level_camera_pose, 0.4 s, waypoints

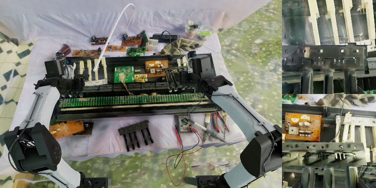R 219 664 434, -9 73 67, 99 0 13, 66. L -340 711 413, 2 85 53, 100 0 -4, 64. Camera 842, -1 90 44, 100 1 0
R555666359491573567599500513066 L415678353502585553600500496064

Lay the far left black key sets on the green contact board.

R553684349499577563600498504048 L427686343499582557600499504047
